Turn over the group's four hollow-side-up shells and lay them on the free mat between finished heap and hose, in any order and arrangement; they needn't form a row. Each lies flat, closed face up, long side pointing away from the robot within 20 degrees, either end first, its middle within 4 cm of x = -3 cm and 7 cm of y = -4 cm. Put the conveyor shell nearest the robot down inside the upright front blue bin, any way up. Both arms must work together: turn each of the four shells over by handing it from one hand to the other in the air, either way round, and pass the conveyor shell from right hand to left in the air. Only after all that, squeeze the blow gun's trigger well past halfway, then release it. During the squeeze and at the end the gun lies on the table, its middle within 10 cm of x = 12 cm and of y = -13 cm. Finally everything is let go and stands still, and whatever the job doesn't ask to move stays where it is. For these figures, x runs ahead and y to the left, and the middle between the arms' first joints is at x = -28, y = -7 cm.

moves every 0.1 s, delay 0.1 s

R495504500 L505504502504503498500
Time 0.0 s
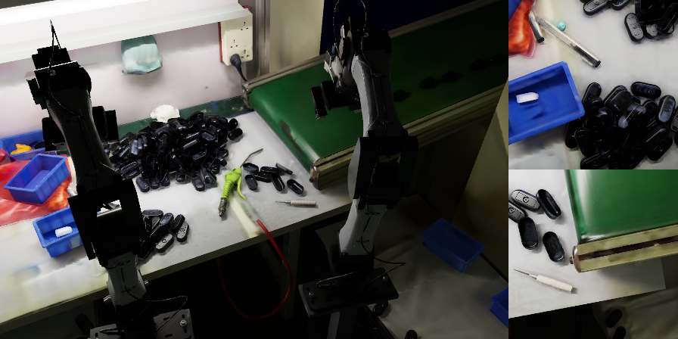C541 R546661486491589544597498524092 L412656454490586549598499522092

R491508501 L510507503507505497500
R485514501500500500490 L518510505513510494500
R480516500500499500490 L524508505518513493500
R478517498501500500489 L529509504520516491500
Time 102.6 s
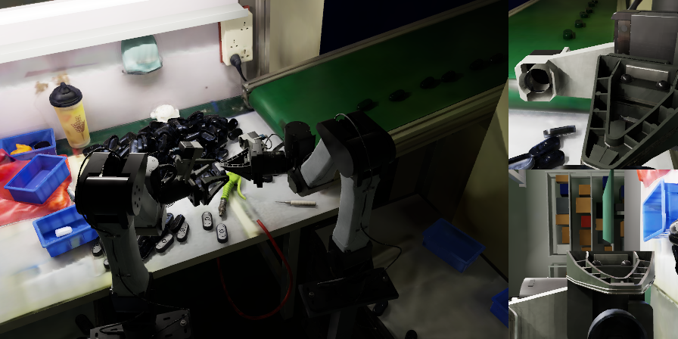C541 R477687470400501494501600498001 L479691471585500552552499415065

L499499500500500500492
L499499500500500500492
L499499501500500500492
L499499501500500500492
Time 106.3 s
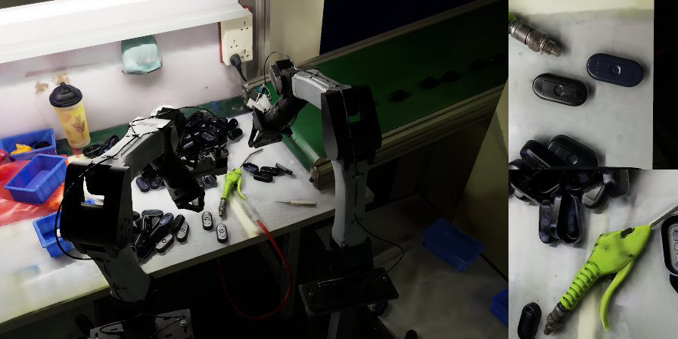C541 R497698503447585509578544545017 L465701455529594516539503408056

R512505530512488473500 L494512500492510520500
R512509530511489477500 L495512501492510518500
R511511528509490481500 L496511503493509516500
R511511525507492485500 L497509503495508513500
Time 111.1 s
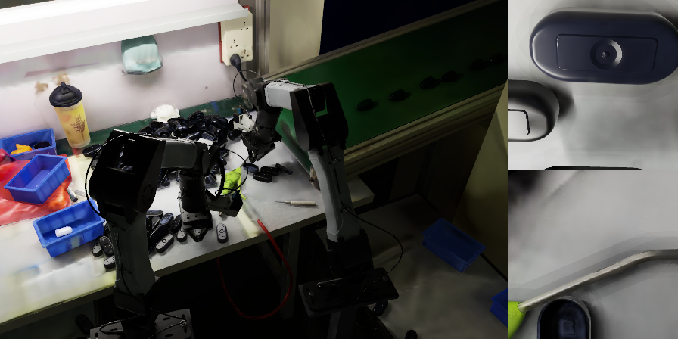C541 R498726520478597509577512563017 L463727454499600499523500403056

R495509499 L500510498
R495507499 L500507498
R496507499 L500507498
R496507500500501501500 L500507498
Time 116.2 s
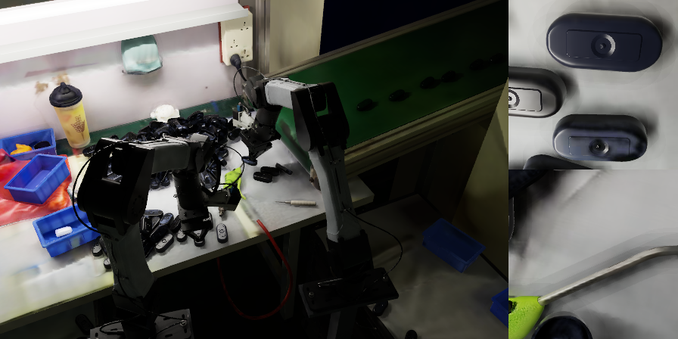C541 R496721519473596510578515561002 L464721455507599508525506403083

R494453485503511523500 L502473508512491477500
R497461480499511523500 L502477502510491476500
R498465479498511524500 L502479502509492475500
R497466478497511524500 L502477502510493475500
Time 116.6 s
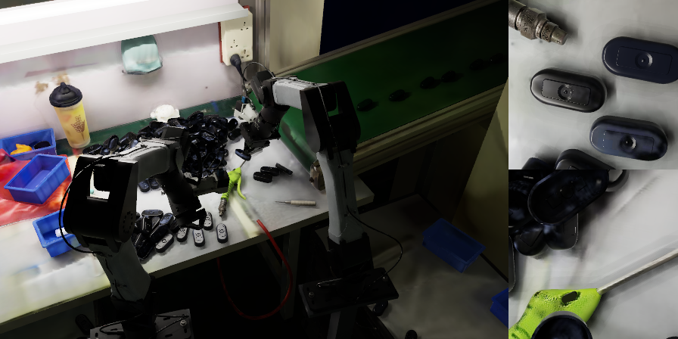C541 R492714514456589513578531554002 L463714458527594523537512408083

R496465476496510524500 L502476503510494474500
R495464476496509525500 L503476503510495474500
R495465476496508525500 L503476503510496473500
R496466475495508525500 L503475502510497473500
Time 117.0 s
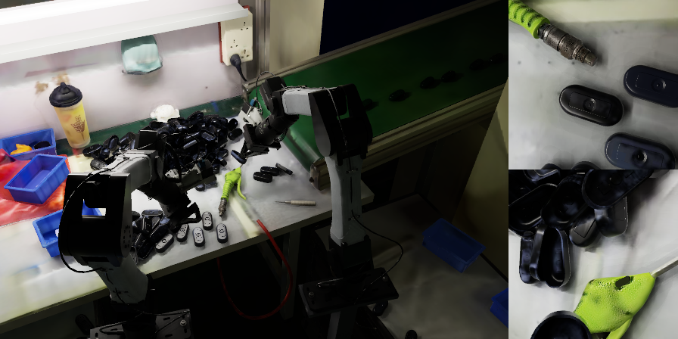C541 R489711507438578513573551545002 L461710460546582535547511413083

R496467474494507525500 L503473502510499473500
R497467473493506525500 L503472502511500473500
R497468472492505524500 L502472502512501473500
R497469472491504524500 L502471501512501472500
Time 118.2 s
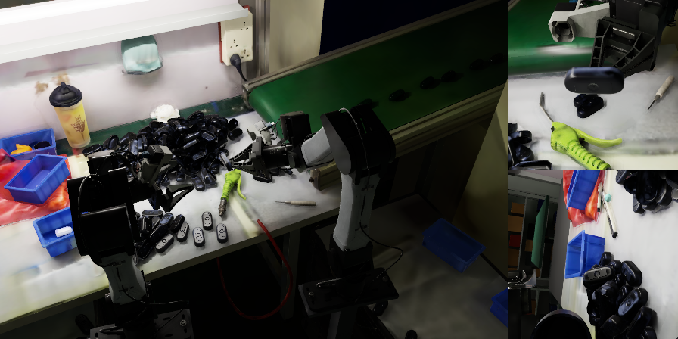C541 R480697483402519505519596521002 L457689468584510554552515416083

R497483466482495514500 L506495496492505484500
R497487470483495512500 L506500497488504486500
R499495478483497506500 L505503498486503488500
R500498484485498503500 L508501500489501492500
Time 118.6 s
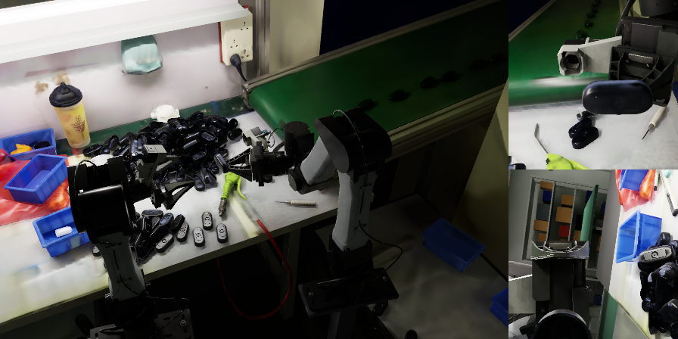C541 R478692475400505498505599513002 L458687467586500551550513414083

R501493489492499503500 L512501501491501494500
R501493490495500504500 L512499503495500496500
R501495491496500503500 L509499505497498498500
R502499494496501501500 L504502506496497498500
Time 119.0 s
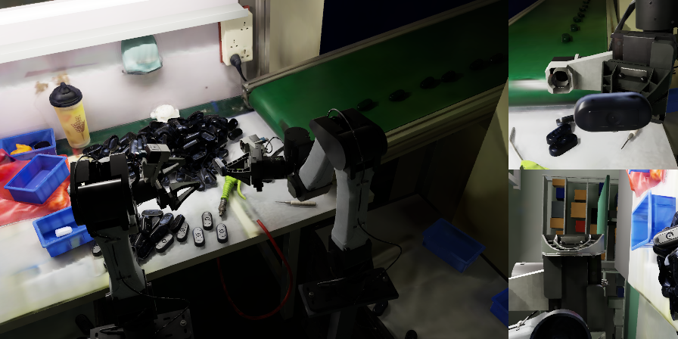C541 R477692472400501496501600503002 L462688466589499546546505412083

R502501497497501500500 L500504506496496498500
R502502498499501500500 L498506507496496498500
R502502498499501500500 L498507506496497499500
R502498498 L499504506497497499500
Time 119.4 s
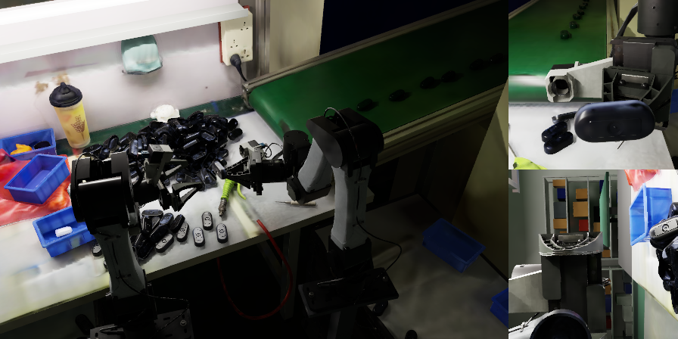C541 R477695471400502495502600496002 L463690467588500547547501412083

R503495497503502501500 L499500505499497500500
R503493497504502502500 L499500505
R503493497504502502500 L499499505
R502493498504502501500 L499499505
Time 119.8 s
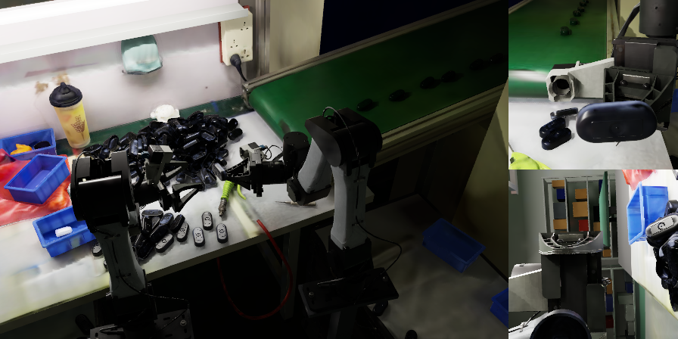C541 R477695471400502495502600496002 L463690467588500547547499412083

R502494498503502501500 L499499505
R502494498503502501500 L499499504
R503493499504502501500 L499498504
R503493499504502501500 L499499504
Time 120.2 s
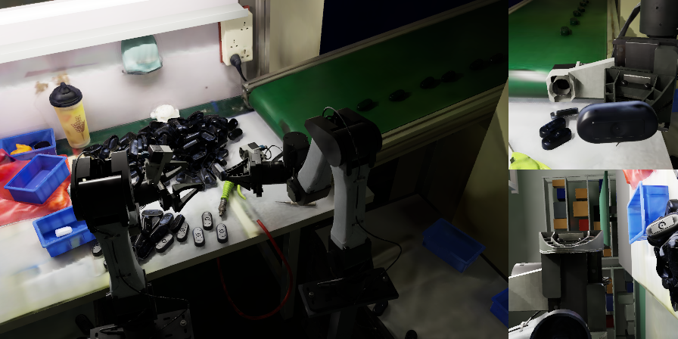C541 R477695471400502495502600495002 L463690467588500547547499412083

R503493499504502501500 L499499505
R503493499504502501500 L499498504
R503493499504502502500 L499498504
R503492499504502502500 L499498504
R503493499504502501500 L499498504
R503494499503502501500 L499498504
R503493499504502501500 L499498504
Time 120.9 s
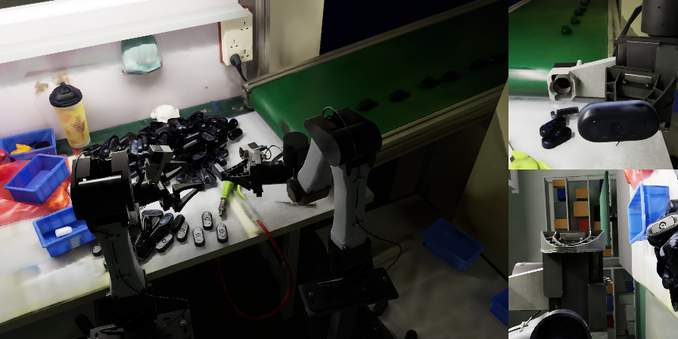C541 R477695471400502495502600495002 L463691467588500548548498412083

R503493499504502501500 L499497503
R503492499504502501500 L499497502
R503492499504502501500 L500497501
R503492499505502502500 L500497501
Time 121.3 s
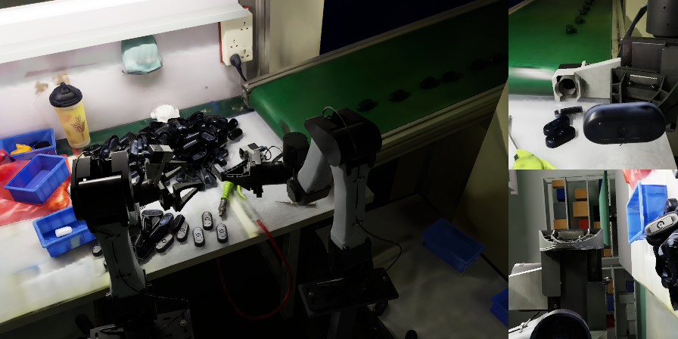C541 R477696471400502495503600494002 L463691468587500549549498413083

R503491499505502502500 L500497501
R503491499505502502500 L500497501
R503492499504502501500 L500497500
R503492499504502501500 L500497501
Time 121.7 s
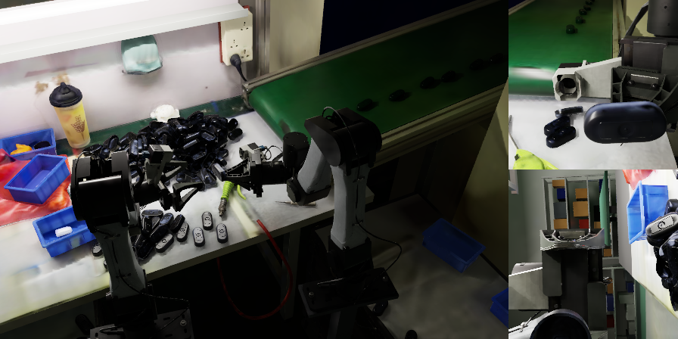C541 R477696471400502495502600495002 L463691468587501549549498413083

R503492499504502502500 L512497503
R503491499505502502500 L521497505
R503492499505502502500 L519497506
R503493499504502501500 L515497507501497500500
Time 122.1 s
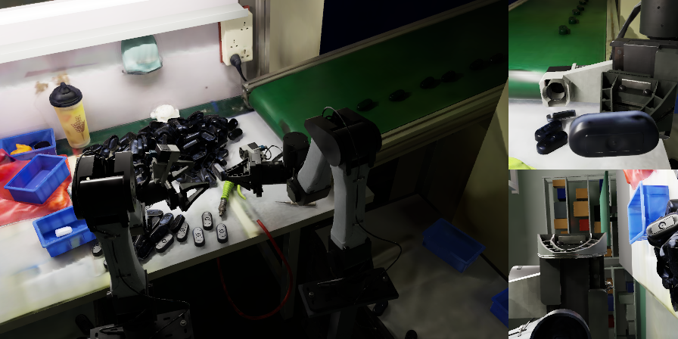C541 R477695471400502495502600495002 L468691468588501547547498412083

R503493499504502501500 L513497507501497500500
R503493499504502501500 L513497506501497500500
R503493499504502501500 L511497506501497500500
R503493499504502501500 L508497505501497500500
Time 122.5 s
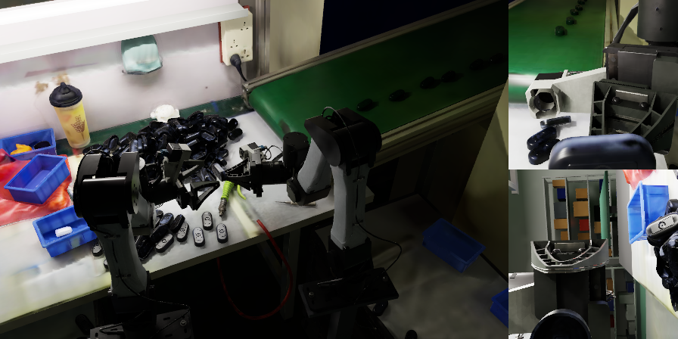C541 R477695471400502495502600495002 L474691469588501548548498412083

R503492499504502501500 L507497505
R503492499504502501500 L507497504
R503492499505502502500 L506496503
R503491499505502502500 L505497503
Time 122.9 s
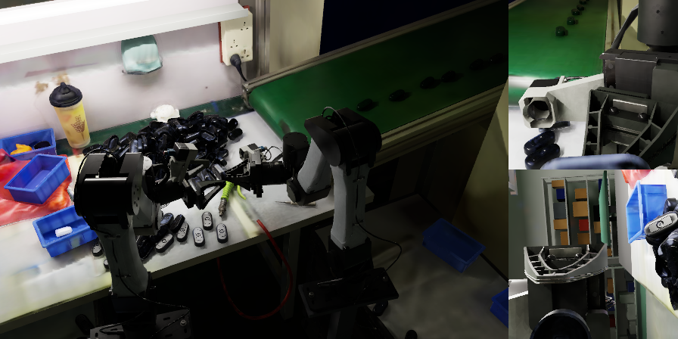C541 R477696471400502495503600494002 L476691470587501549549498413083

R503491499505502502500 L505496503
R503492499504502501500 L503496502
R503492499504502501500 L501496502
R503492499504502501500 L500496502
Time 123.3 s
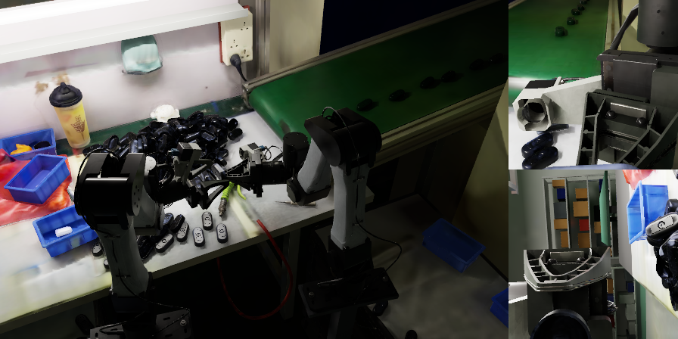C541 R477696471400502495502600494002 L478691470587501549549498413083

R503491499505502502500 L500496502
R503491499505502502500 L500496501
R503491499505502502500 L500496501
R503492499505502502500 L500496501
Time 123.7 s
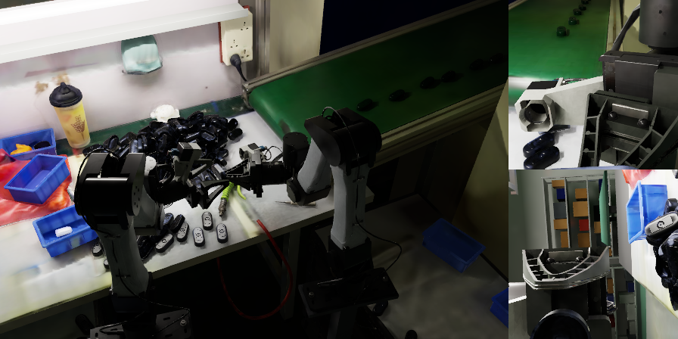C541 R477696471400502495503600494002 L478691470587501550550498413083

R503492499505502502500 L500496501
R503493499504502501500 L500496501
R503493499504502501500 L500496501
R503493499504502501500 L500497501
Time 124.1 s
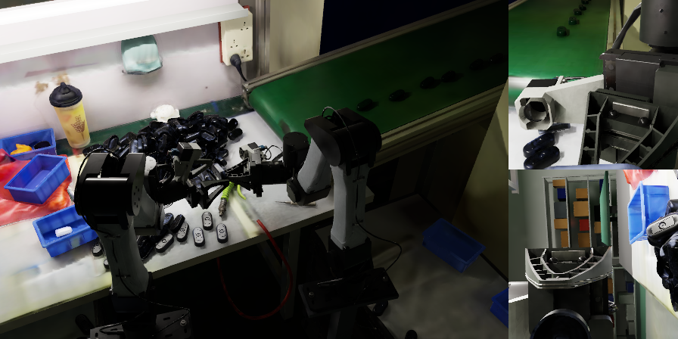C541 R477695471400502495502600495002 L478691470587501550550498413083

R503492499504502501500 L500497501
R503492499504502501500 L500497501
R503492499505502502500 L500497501
R503491499505502502500 L500497501
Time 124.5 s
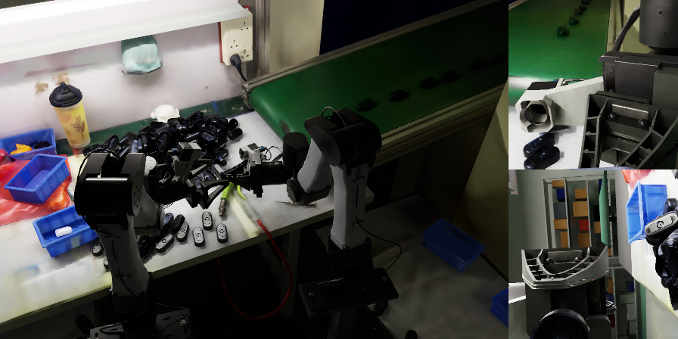C541 R477696471400502495503600494002 L478691470587501550550498413083

R503491499505502502500 L500497501
R503492499504502501500 L500497501
R503493499504502501500 L500497501
R503492499504502501500 L500498501501500499495
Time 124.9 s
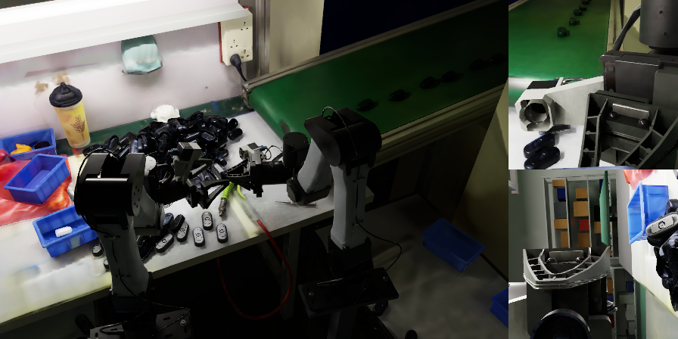C541 R477696471400502495502600494002 L478691470587501550550498413083

R503492499505502502500 L500498501501500499495
R503491499505502502500 L500500501500500500492
R503492499505502502500 L500502501499500500492
R503493499504502501500 L500502501499500500492
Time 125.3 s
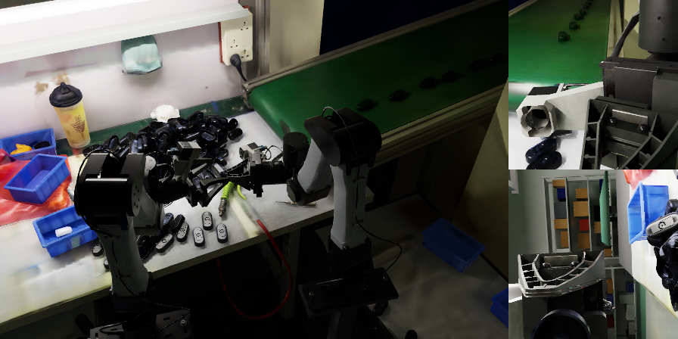C541 R477695471400502495502600495001 L478690470587500550550500413074

R503493499504502501500 L500501501499500500492
R503493499504502501500 L500501501499500500492
R503492499504502501500 L500501501499500500492
R503492499504502501500 L500501501500500500492
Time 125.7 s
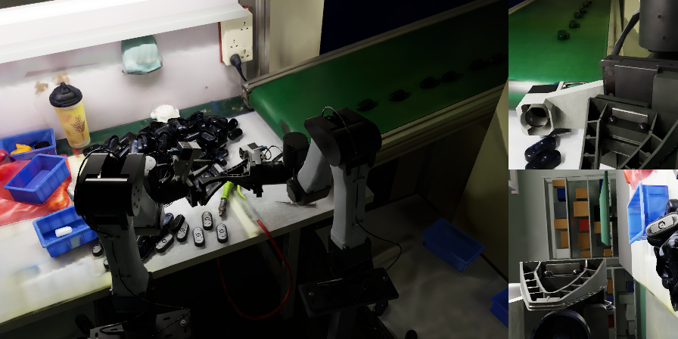C541 R477696471400502495502600494001 L478690470587500550550499413061

R503492499505502502500 L500500501500500500492
R503491499505502502500 L500500500500500500492
R503492499505502502500 L501500500500501500492
R503491499505502502500 L501500500500501500495
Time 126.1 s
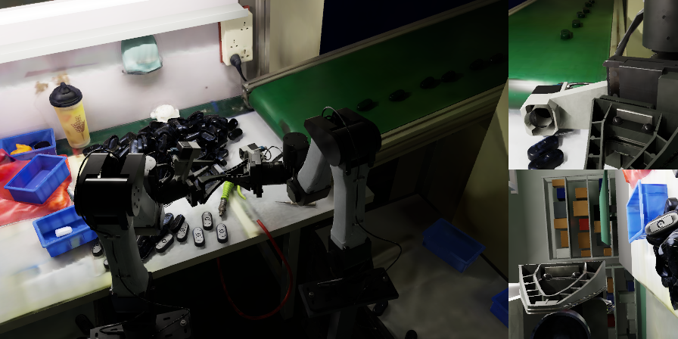C541 R477696471400502494502600494001 L478690471586500551551499414056

R503492499505502501500 L501500500500501500495
R503492499505502501517 L501500500500501500506
R503491499505502502517
R503490499506502502509
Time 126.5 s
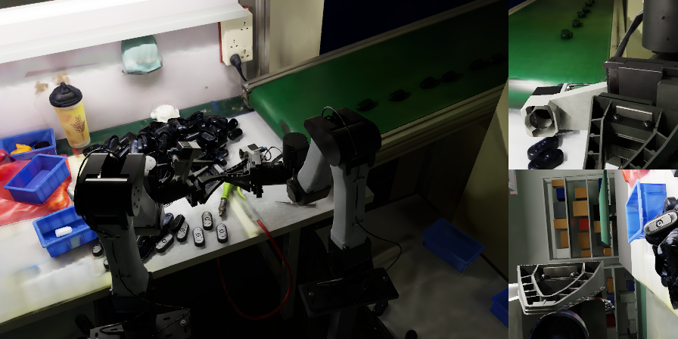C541 R477696471400502494503600493017 L478690471586501551551499414056

R503490499506502502500
R503491499505502502500
R503491499505502502500
R516491500505502502500 L495500497
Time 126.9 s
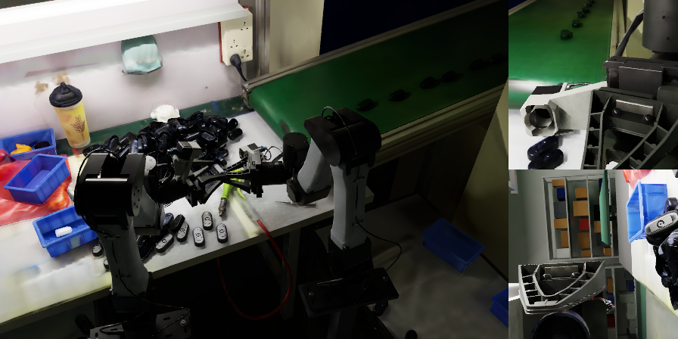C541 R477696471400502494502600494017 L478690471586500551551499414056

R530492501504502501500 L490501494499500502500
R539490503504505499500 L491502492497500504500
R541485505506508497500 L491499492498500506500
R536478504511510496500 L494498492500501509500
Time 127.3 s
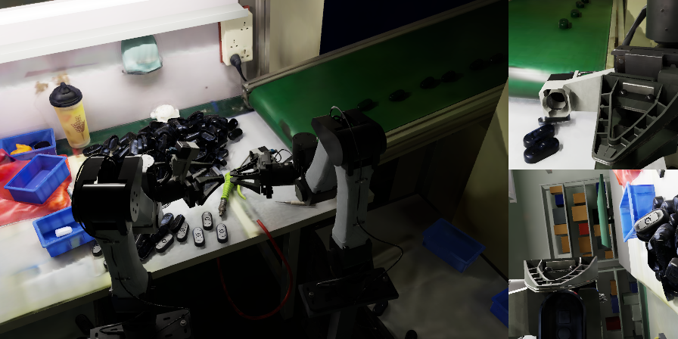C541 R485698472400505497505599486017 L476692469586505551551494414056

R533476506515512495500 L496497495501501510500
R532477510518514493500 L499495497504501511500
R532477515519516490500 L500495499504500512500
R534473523521518487500 L502498500503500514500
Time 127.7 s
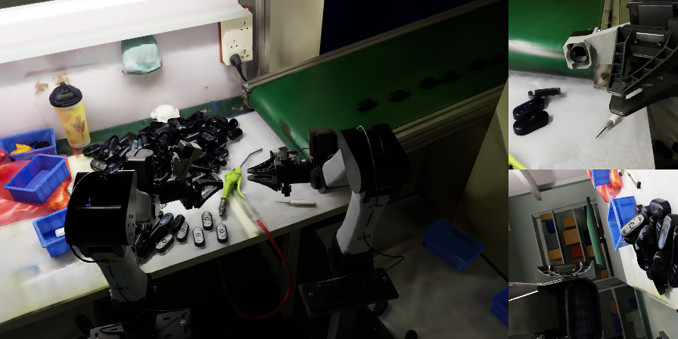C541 R496696472402516508514596476017 L476694466586519548550489414056

R536468529524519485500 L504498501503500516500
R538468531524520483500 L505498503503500517500
R539471530522520481500 L504499504503500518500
R540473530520519479511 L503499505502500518500
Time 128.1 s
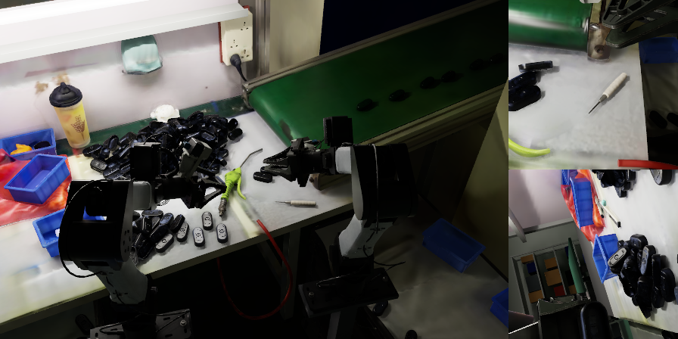C541 R505692478407528524523595477017 L478695465583534544550490414056

R541473530518519477511 L503500505502500518500
R542473530517519476511 L503500505502501518500
R543473528516519476507 L503501505501501518500
R544474527514519475510 L502502505500502518500
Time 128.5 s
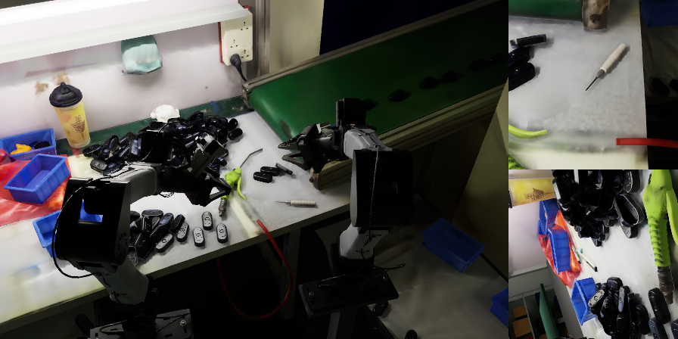C541 R516688485419544540537590475032 L481695464577550540549495413056

R545475526512519474507 L502505505499502518500
R545475527511519474509 L502509505498502518500
R546477528509519474507 L502510505497502518500
R547480528507519473509 L501509505497502518500
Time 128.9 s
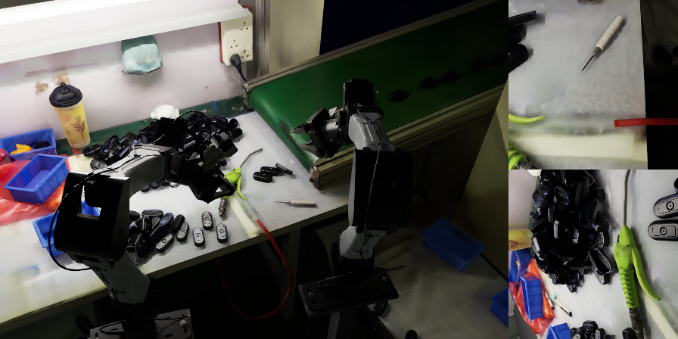C541 R526683492437558552551581471044 L483695464568564535546499411056

R548482527506519473507 L501509505497503517500
R548481527505519473510 L501509505497503517500
R547480527505519472507 L501510505496504517500
R546480528504518472505 L501510504496504518500
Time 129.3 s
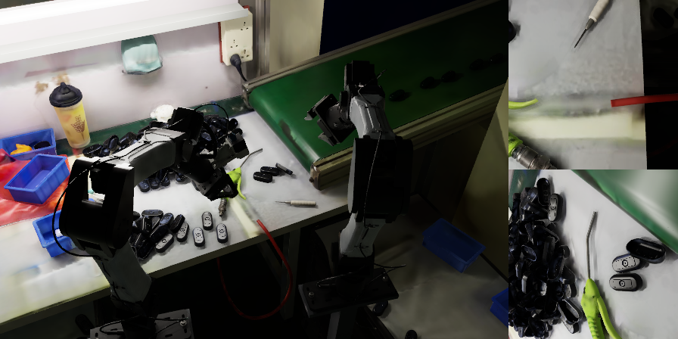C541 R537680500460570559562568460057 L485697463558577528542501409056

R545480527503518472500 L501510505497504517500
R542481528503517472500 L500510504497505517500
R541481528502516471500 L499511504496505517500
R540482528501516471500 L499511504496505517500
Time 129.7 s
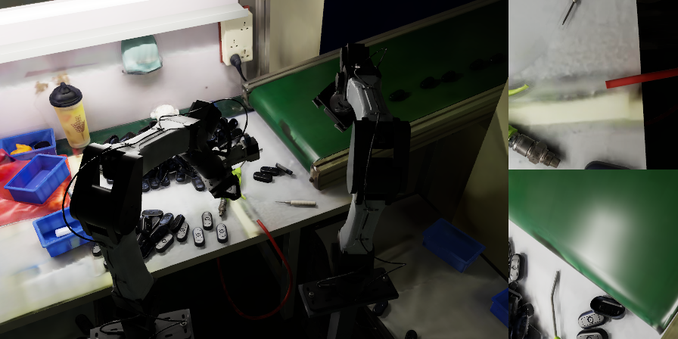C541 R547679510487578561569551449060 L487699463545587519537502407056

R540482529501516471500 L500512504496506517500
R538482530501516471500 L499512504496506517500
R536482530501516471500 L498512504496506517500
R534482530501516471500 L497512504496506517500
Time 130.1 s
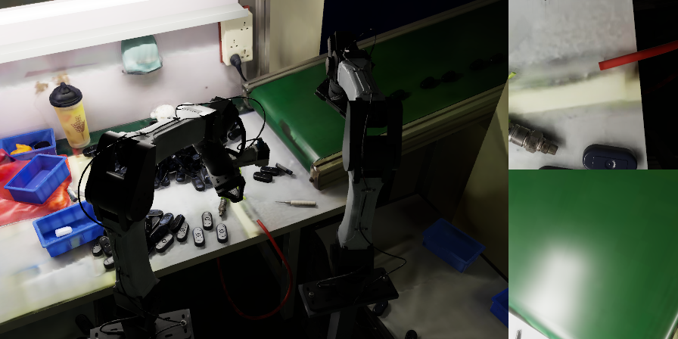C541 R555680521513582556572531438060 L488701463531595511530501405056

R534482530500517472500 L497512504496507517500
R534482530500517472500 L497513504496507516500
R534482530500517472500 L496513504496508516500
R533484527502514477500 L495513503496507515500
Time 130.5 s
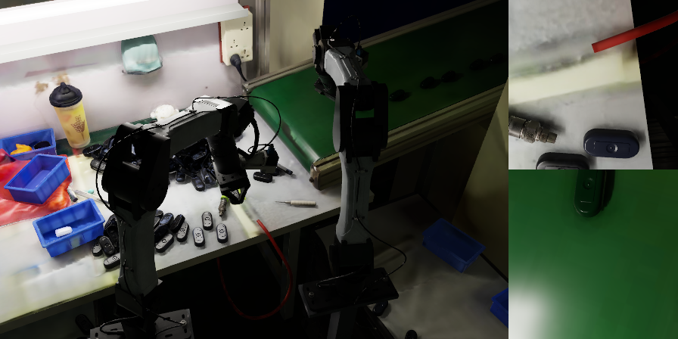C541 R561683533539580546570508429060 L488703463515599504523500403056

R531484524504510482500 L496512503497506512500
R528483518505508487500 L496511503498505510500
R526482514505506489500 L496510502498504509500
R523481509504505491500 L496509502498503507500
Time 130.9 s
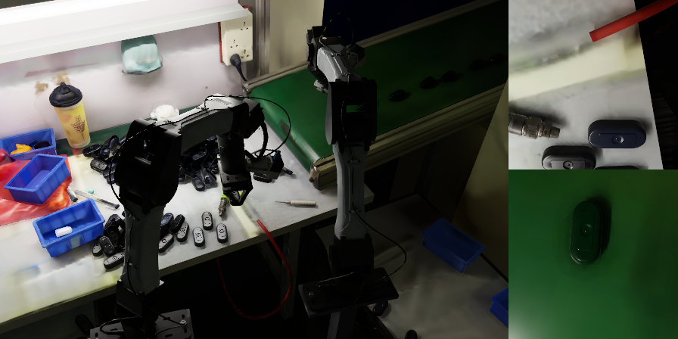C541 R565686542552575542565498424060 L488705464505600501517500402056

R523483506504504492500 L496511502498502505500
R524483504504504493500 L496513501498502504500
R524484503504504494500 L497513500498501503500
R523485503504504494500 L496515499498501503500
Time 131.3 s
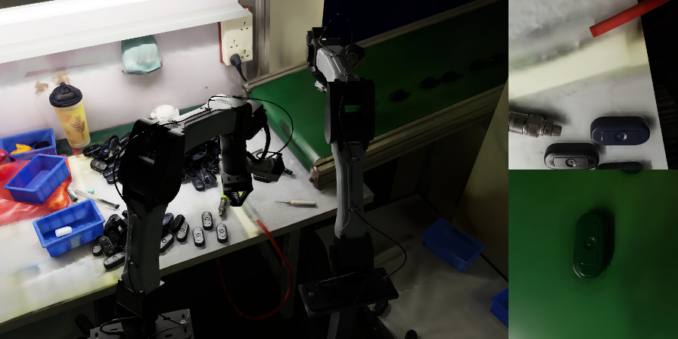C541 R567688545554574541564496423060 L488706464502600501516500401056

R521484504505503494500 L496516498498501503500
R521484504505503495500 L496518497497501503500
R521485502504503495500 L494520495496501504500
R520486500503503495500 L494519495496501504500
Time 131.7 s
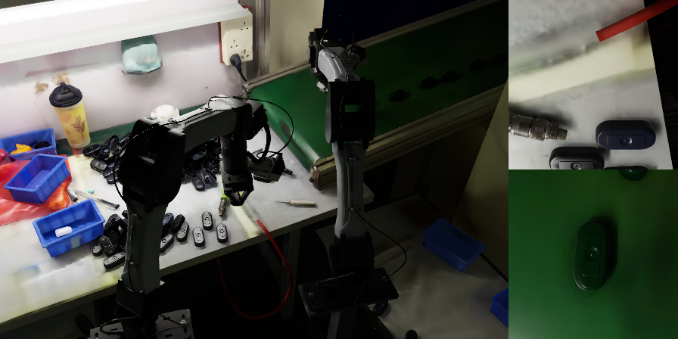C541 R568689547554573542564496423060 L489706465503600502516502401056

R518485499503503495500 L494518494496501504500
R516483498503503495500 L494517494496500504500
R516483498503503495500 L494516494496500504500
R516483498503503495500 L495516495496500504500
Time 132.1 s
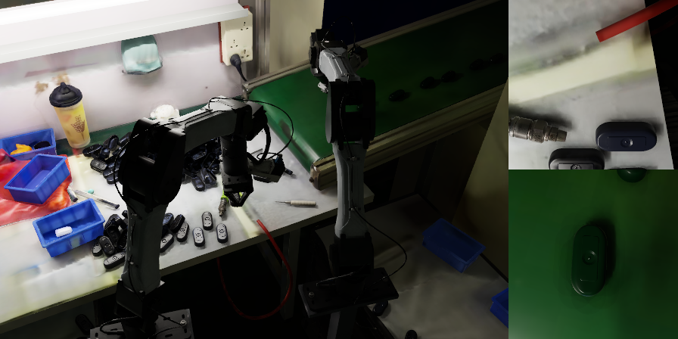C541 R569690547554573541564496423060 L489707465503600502515502401056

R516482498504503495500 L495516495496501504500
R516482498504503495500 L495516495496501503500
R516482498503503495500 L495515495496500503500
R516483497503503495500 L495515495496500503500
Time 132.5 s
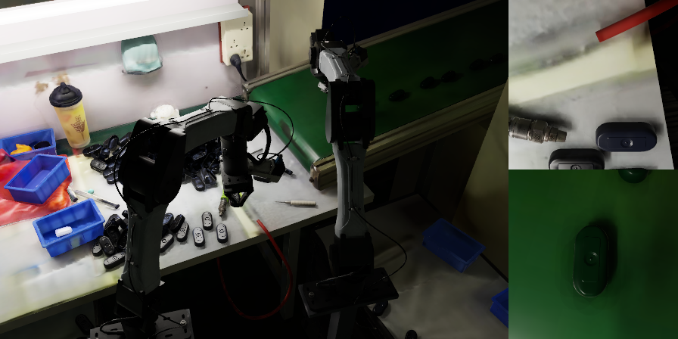C541 R569690547554573542564496423060 L489707465502600502515502401056

R516482497503503495500 L494515494496500503500
R516482497503503495500 L494515494496500504500
R516482497503503495500 L494515494496500504500
R516482497503503495500 L495515495496500503500
R516482497503503495500 L495515495496500503500
R516482497503503495500 L495515495496500503500
R515483497503503495500 L495515494496500503500
R510484498503502497500 L495515495496500503500
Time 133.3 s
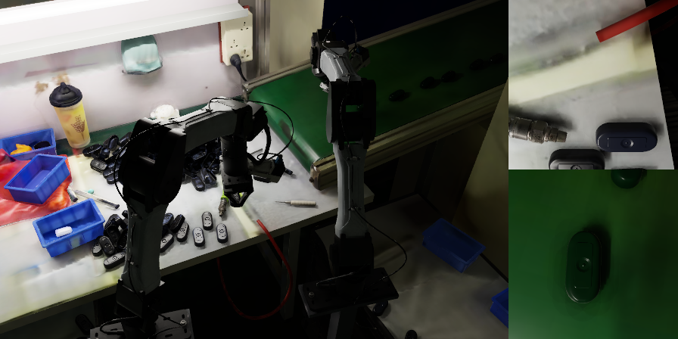C541 R572689547557571540562494422060 L488708465502600502515502401056

R505485499503501498500 L495512495496500503500
R502486499503500499500 L496510496497500503500
R502486499503500499500 L496510497497500502500
R502486499504500499500 L496509497497500502500
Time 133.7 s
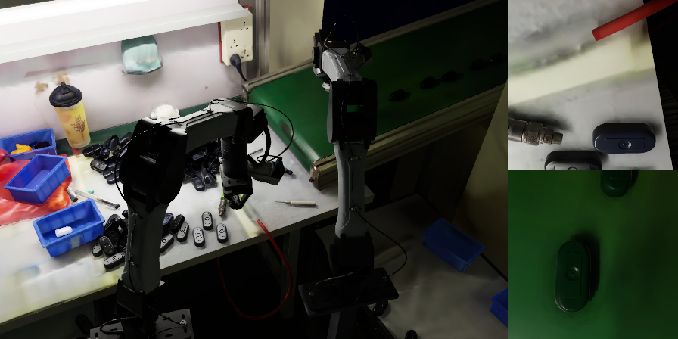C541 R572689547558571540562493422060 L488709464502600501515501401056

R502487500504500499500 L496509497497500502500
R501487498503500500500 L496509497497500502500
R501488497 L496509497497500502500
R501488497 L496509497497500502500
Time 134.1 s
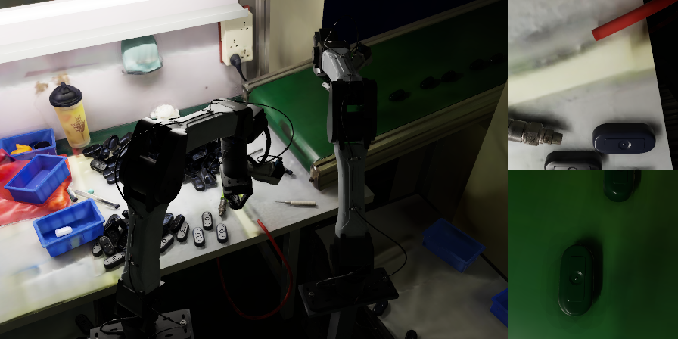C541 R572688547558570541562494422060 L488709464501600501515501401056

R501488497 L497508496498501502500
R501488497 L498505497
R502488497 L498502499
R501488497 L498501500
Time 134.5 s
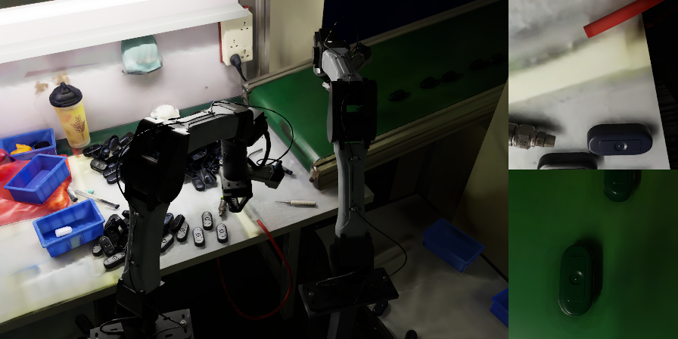C541 R572688547558570541562494422060 L488711463500600499515499401056

R501488497
R501489497
R501488497
R505491504503500501500 L499509500
R509493511504500502500 L500516500
R516500521505500502500 L499526499
R520512530504499502500 L499533498
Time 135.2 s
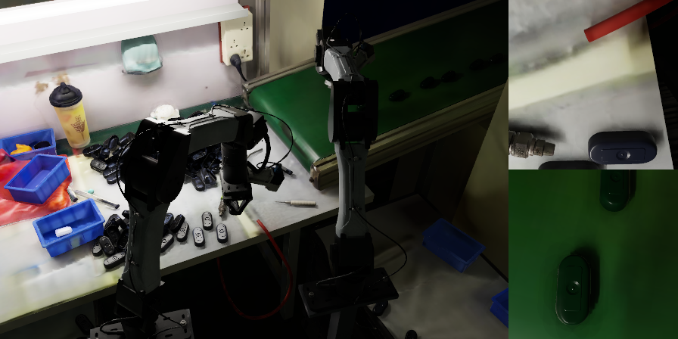C541 R576685550559568544561498421060 L488715464501600500514500401056

R517530527 L498535498
R511537521498497502500 L498531497
R506532517498497502500 L499524498
R501523511498497502500 L499515499
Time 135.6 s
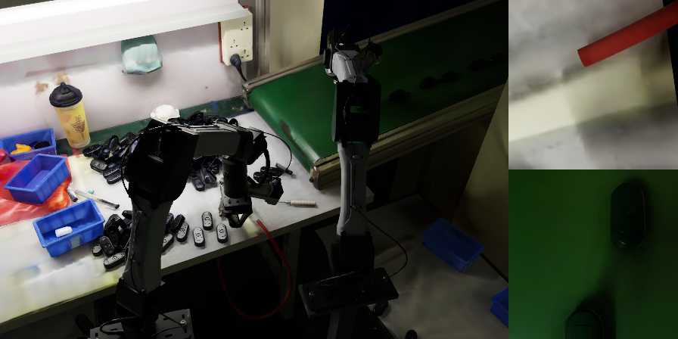C541 R582692557559567545561500420060 L487726463500600499514499401056

R500523507498498501500 L500512499
R500521507 L500511500
R500519503 L500509500
R500523500496499501500 L499507499
